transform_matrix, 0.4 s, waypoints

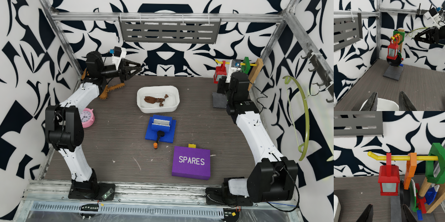R 435 -281 320, 95 -5 -32, -5 -100 -1, 33. L 467 114 338, 28 -96 -2, -96 -28 2, 28. Camera -169 -36 925, 56 2 -82, 4 -100 0
right matrix: 0.320 -0.055 0.946 0.435 -0.026 -0.998 -0.049 -0.281 0.947 -0.009 -0.321 0.320; gripper: 0.033
left matrix: 0.025 -0.960 0.278 0.467 -0.010 -0.279 -0.960 0.114 1.000 0.021 -0.016 0.338; gripper: 0.028

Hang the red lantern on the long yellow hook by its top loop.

right matrix: 0.342 -0.064 0.938 0.437 -0.027 -0.998 -0.058 -0.280 0.939 -0.005 -0.343 0.310; gripper: 0.034
left matrix: 0.027 -0.960 0.278 0.467 -0.010 -0.278 -0.961 0.114 1.000 0.023 -0.017 0.338
